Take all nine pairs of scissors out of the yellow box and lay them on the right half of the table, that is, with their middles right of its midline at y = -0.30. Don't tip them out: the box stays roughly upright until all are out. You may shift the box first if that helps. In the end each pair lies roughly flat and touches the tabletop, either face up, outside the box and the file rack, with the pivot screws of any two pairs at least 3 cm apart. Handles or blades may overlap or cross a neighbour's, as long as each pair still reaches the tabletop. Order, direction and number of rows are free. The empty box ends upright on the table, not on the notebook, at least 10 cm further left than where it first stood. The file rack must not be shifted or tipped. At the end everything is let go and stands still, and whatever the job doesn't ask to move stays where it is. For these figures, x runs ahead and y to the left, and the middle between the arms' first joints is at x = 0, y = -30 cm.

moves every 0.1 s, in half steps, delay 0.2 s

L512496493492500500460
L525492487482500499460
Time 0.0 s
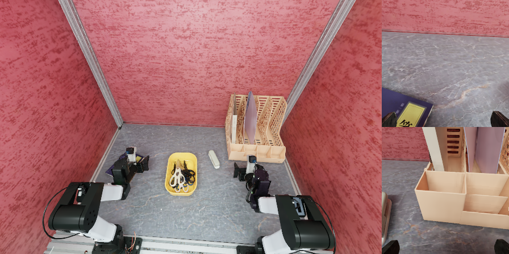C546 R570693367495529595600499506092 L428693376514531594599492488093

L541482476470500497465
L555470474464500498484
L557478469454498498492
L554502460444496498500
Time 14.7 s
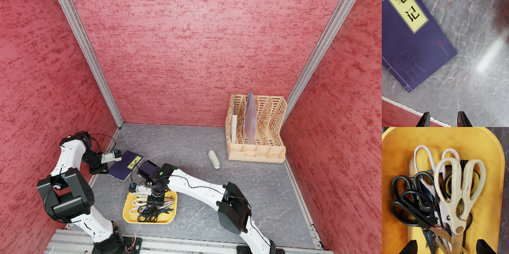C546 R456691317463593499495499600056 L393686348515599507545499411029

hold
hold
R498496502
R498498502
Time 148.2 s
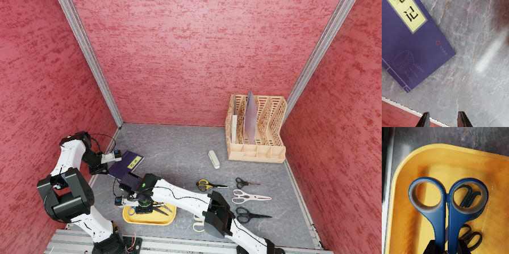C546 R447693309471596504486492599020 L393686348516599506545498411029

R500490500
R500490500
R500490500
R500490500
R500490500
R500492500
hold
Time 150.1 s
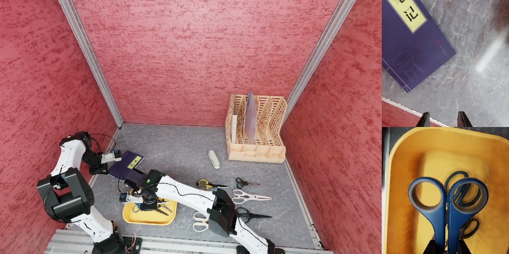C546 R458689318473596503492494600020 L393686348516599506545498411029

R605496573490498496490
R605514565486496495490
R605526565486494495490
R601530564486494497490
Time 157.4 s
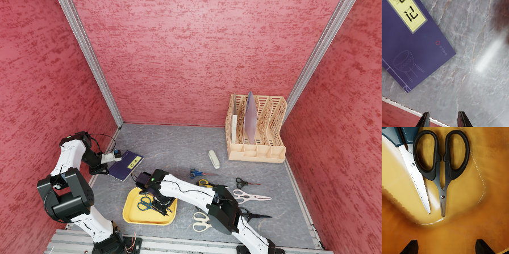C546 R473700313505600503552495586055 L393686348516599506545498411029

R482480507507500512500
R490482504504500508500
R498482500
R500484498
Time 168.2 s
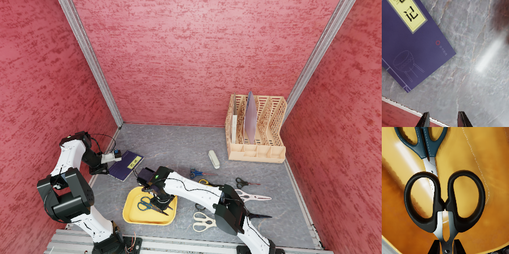C546 R474696313496600497550504586013 L393686348516599506545498411029

R629462560506478510490
R624490553506474508490
R622512553506472506490
R622522553506472506490
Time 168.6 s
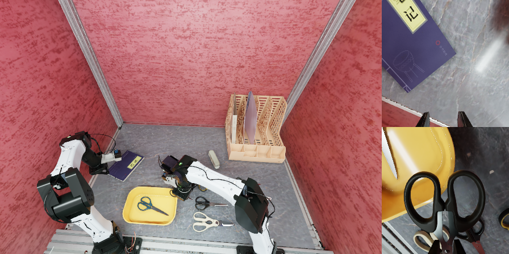C546 R498692323497600497547504588013 L393686348516599506545498411029

R621522555506470506490
R621518557508470508490
R621516557508470506490
R625512555508468506490
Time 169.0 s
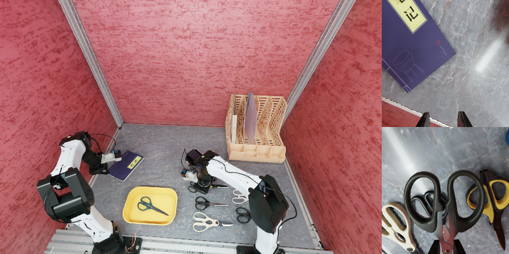C546 R519698331497600495541505591013 L393686348516599506545498411029

R625508555510468504490
R628506552510468502490
R628504550510468502490
R630506548508466500490
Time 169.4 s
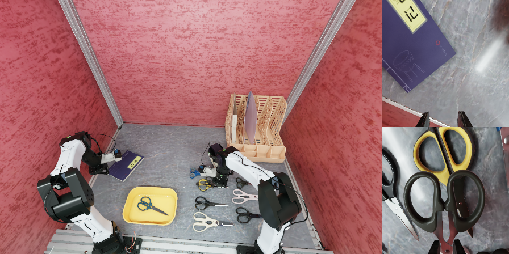C546 R541701341497600496534505594012 L393686348516599506545498411029

R630508546506466498490
R630514546504466498490
R628518548502466498490
R628520552502468496490
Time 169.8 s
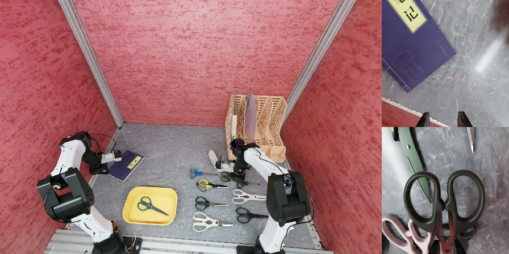C546 R566703350497600499524502597012 L393686348516599506545498411029

R628518552502468496490
R612528543502470496490
R596540534502472498490
R557550515500478498490
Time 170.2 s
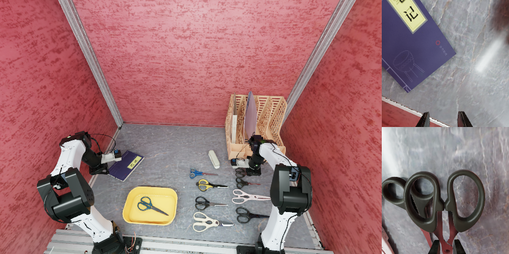C546 R587707359498600500516500599012 L393686348516599506545498411029

R524552507500482498490
R504542504500486500490
R500538496500490500490
R500528492498494500490
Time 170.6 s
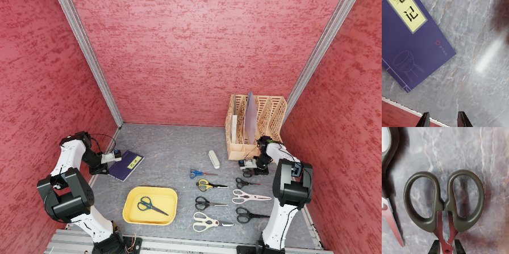C546 R592712362499600501510499599012 L393686348516599506545498411029

R497520488
R497514488
R497514486494496500490
R497512484494496500490
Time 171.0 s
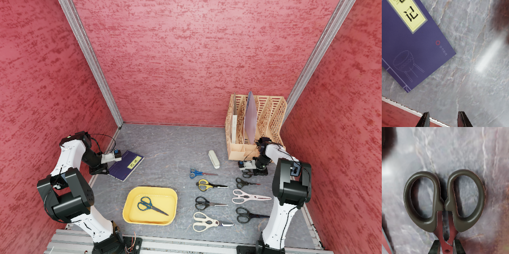C546 R592714362499600502509498600012 L393686348516599506545498411029

R497512484494496500490
R497512484494496500490
R497510486494498500490
R497508486494498500490
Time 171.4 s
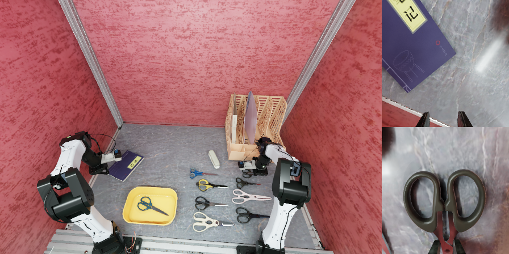C546 R592715362499600502508498600012 L393686348516599506545498411029

R497508486494498500490
R497508486494500500490
R500500492
R500492500494500500490
R500490500494500500520
R500488500496500500520
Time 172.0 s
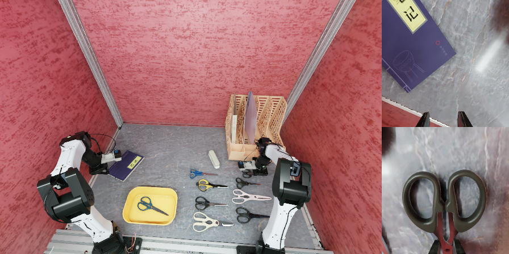C546 R592715362499600501507499600013 L393686348516599506545498411029

R502476504498500500516
R503468512
R495432516
R487404517504502502500
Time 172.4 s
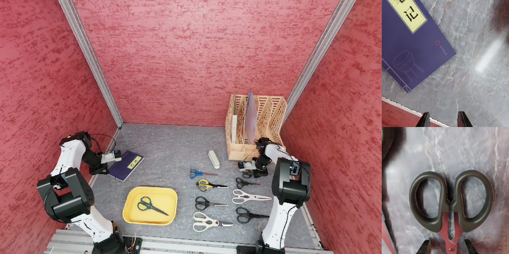C546 R592714361499600498507502600030 L393686348516599506545498411029

R444412498504506506500
R403430474504510510500
R372444456505512512525
R360448454507516516525
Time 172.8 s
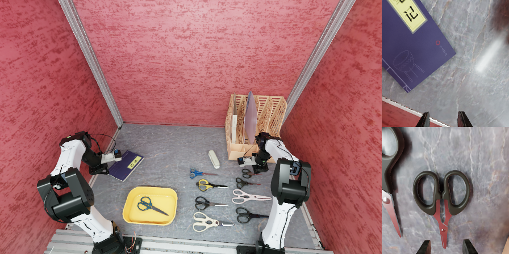C546 R583706360499600497505503600036 L393686348516599506545498411029

R364452462511522516514
R368456466511526518500
R367458470513526517500
R363456474515526519500
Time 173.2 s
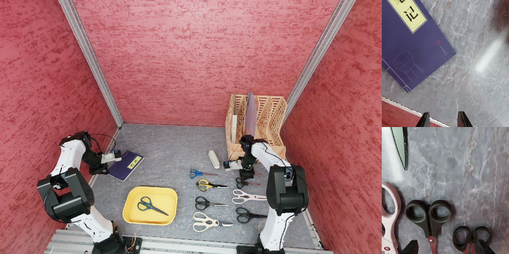C546 R561703351495600496506504600055 L393686348516599506545498411029

R361456476515526521500
R361456476515528521500
R361456476515528523500
R359456476513528523500
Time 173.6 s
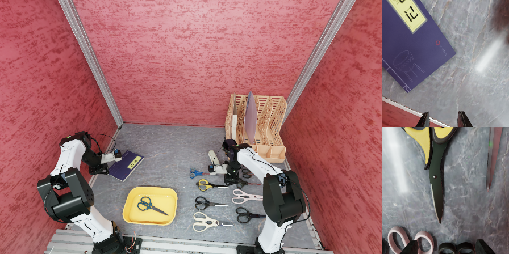C546 R540701344490600499510502599055 L393686348516599506545498411029

R359456476513528523500
R357454476511528526500
R355450480513528525500
R351446485513528527500
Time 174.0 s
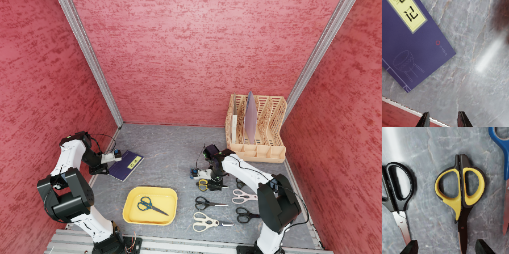C546 R522700336487599500514501599055 L393686348516599506545498411029

R347448487513528527500
R347458485509528526500
R349466483507528524500
R351466485507528524500
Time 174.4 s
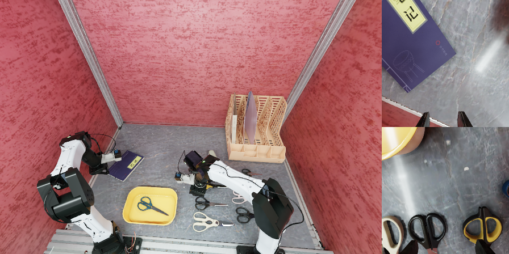C546 R500696328480598505519499598055 L393686348516599506545498411029

R351468485509526526500
R349470485509526526500
R367474490509524524500
R386478497507522522500
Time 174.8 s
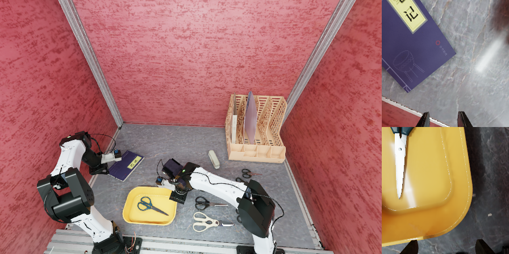C546 R479696321475597507525499597055 L393686348516599506545498411029

R402480502507522522500
R406478504507520522500
R400482498507518522500
R392484495507516522500
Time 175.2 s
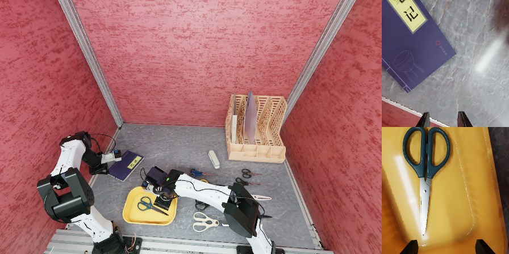C546 R464699317473596510530499595055 L393686348516599506545498411029

R404484498507516522500
R422482503507514520500
R448474512507514518500
R459466520507512518500
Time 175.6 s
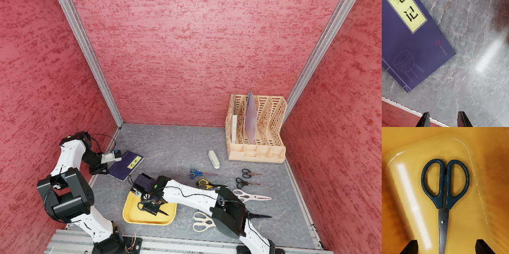C546 R454702313471595511533499595055 L393686348516599506545498411029

R467464519507510518500
R467464519505510518500
R469466517505508518500
R469466517505508518500
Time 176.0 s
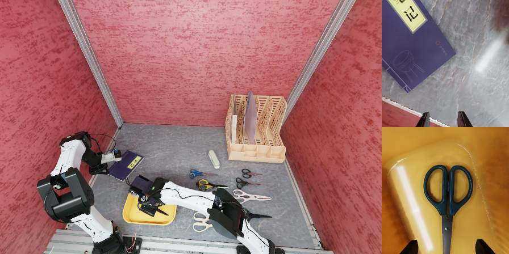C546 R453702313471595512534498594055 L393686348516599506545498411029

R473470515505506516500
R481474513505504512500
R488482509502502506500
R496488504
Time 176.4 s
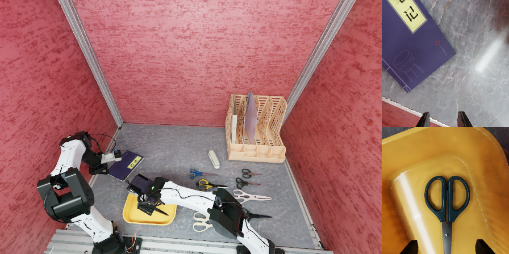C546 R449699315465593515537499593055 L393686348516599506545498411029

R500494502
R506502500
R506504500
R506504498
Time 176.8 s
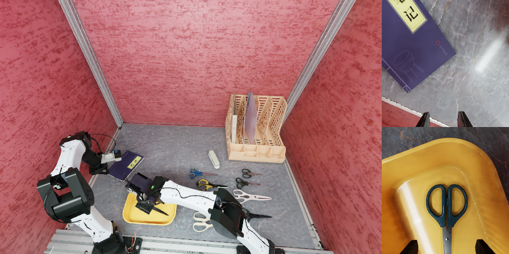C546 R448697315464592515537499593055 L393686348516599506545498411029

R506504498
R506504498
R506504498
R506504498
R504504498
R504502498
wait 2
R514508497493500488474
R524514495487500477474
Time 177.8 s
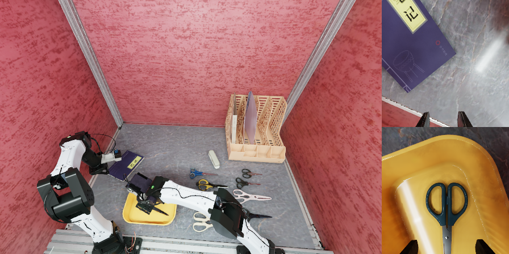C546 R449697315464592515537499593055 L393686348516599506545498411029

R526518493483500467486
R532530491478500459500
R541550484478500461500
R547562478480500463500
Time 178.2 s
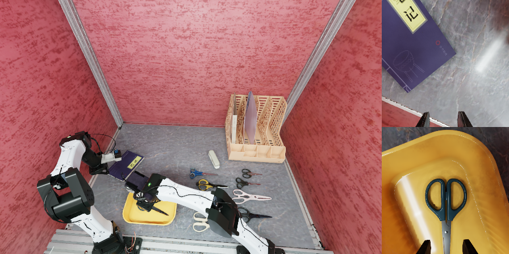C546 R449697316473596512538499593030 L393686348516599506545498411029

R539568476485498473500
R517566481489498486500
R504554492494498494500
R496546498
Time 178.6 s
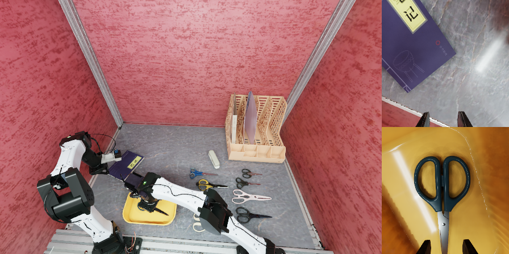C546 R455705314488599506538499593030 L393686348516599506545498411029

R486526505
R486526505
R492526500
R494526500
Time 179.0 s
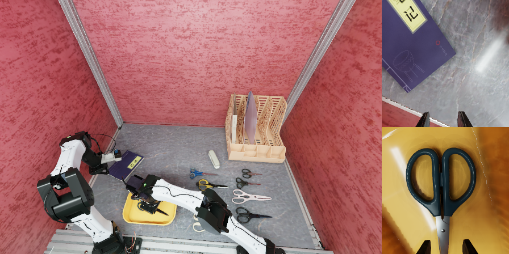C546 R455708314488599506538499593030 L393686348516599506545498411029

R496522498
R496520498
R496520498
R498520498
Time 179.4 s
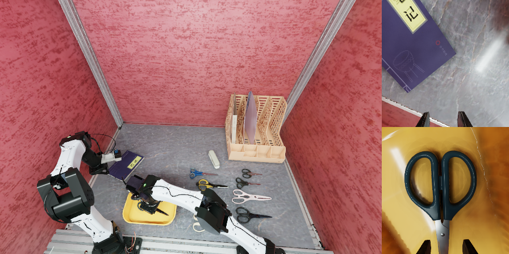C546 R454709314488599506538499593030 L393686348516599506545498411029

R498516498
R498510498
hold
hold
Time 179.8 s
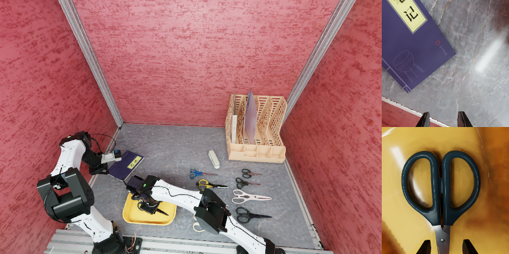C546 R454712314489599504537500593030 L393686348516599506545498411029

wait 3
R498498494
R497500488
R498504490
R500508494
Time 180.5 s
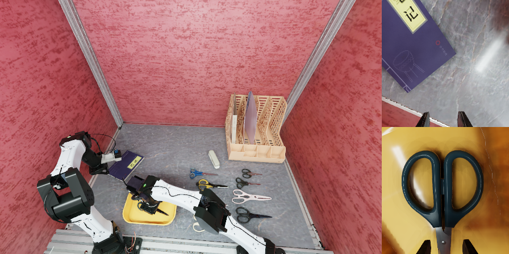C546 R454712314489599504537501593030 L393686348516599506545498411029

R500510494
R500512494
R500514494
R500518494
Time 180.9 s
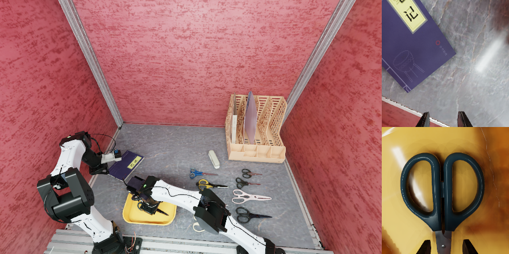C546 R454713314488599504537501593030 L393686348516599506545498411029

R500518494
R502520494
R504518492
R504514492
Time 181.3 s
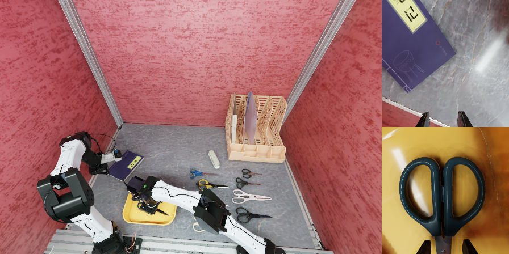C546 R453714314487599504537501593030 L393686348516599506545498411029

R504510492
R504510492
R504510492
R504510492
R504508492
R504510492
R504508494
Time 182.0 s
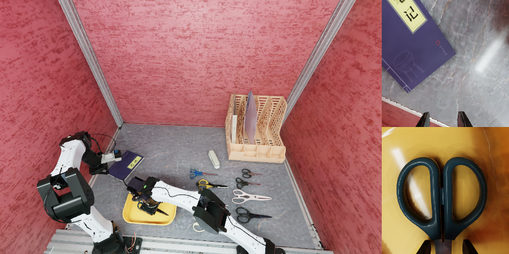C546 R453715314488599505537500593030 L393686348516599506545498411029

R504508494
R504508494
R504508494496500498470
R504508494496500498470
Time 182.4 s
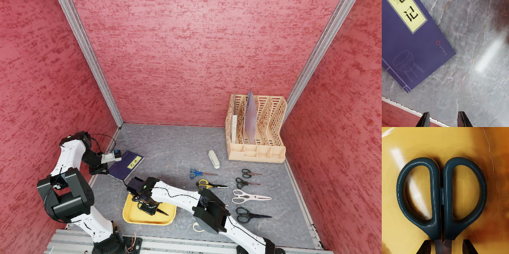C546 R453715314488599505537500593023 L393686348516599506545498411029

R504508490496500498486
R504510490496500498485
R504510490496500498485
R504510490
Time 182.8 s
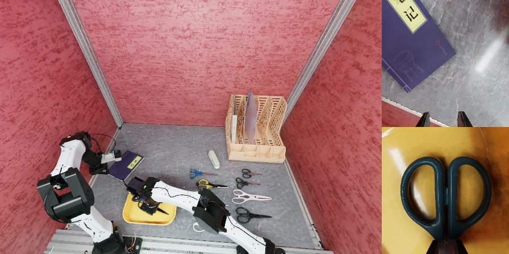C546 R453715315488599506537499593015 L393686348516599506545498411029

R504506490
R504500492
R502494492
R502486492
R500472492
R498456492
R500426490
R504398490
R515378485
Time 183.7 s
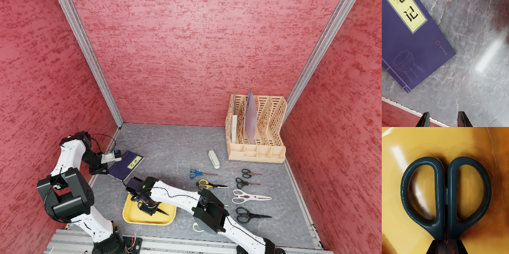C546 R453710313489599504537501593015 L393686348516599506545498411029

R531376479
R535414480
R529436487
R518450495
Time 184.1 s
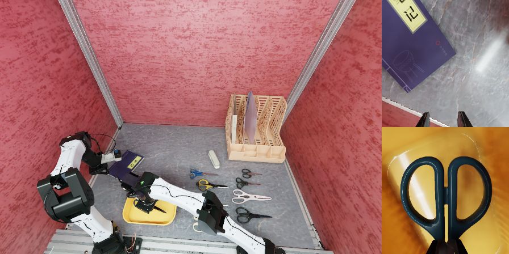C546 R454699311489599503536501593015 L393686348516599506545498411029

R508452500502502506490
R504452502502502508490
R502452502502502508490
R502452502502502508490
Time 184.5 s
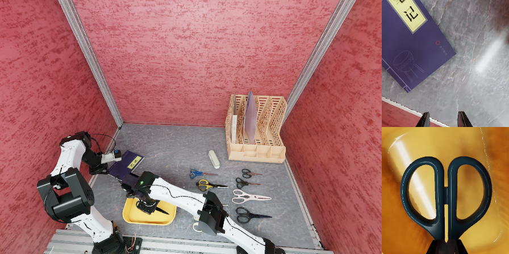C546 R456699310492600502537501593015 L393686348516599506545498411029

R498454504502502510490
R498466504502502508490
R498482504
R498500504
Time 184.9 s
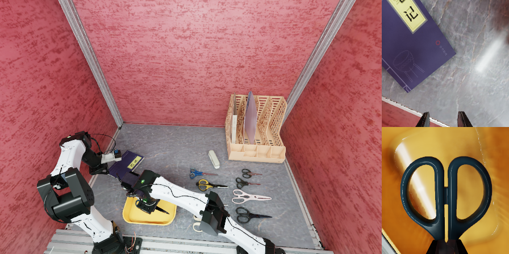C546 R456692310488599503537501593015 L393686348516599506545498411029

R498512502
R500514502
R500514500
R500514502
